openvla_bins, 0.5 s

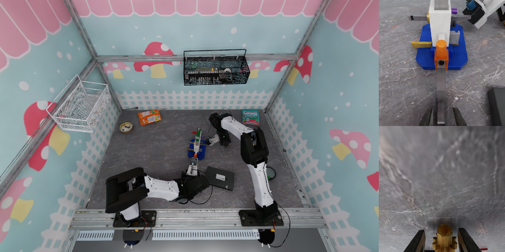R 235 111 1009, 33 56 76, -15 -76 63, 37. L 23 237 856, 16 -35 93, 98 15 -11, 22. Camera 876, 0 -63 -78

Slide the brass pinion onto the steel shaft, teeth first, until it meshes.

129 129 129 128 128 128 105 128 128 128 128 128 128 59
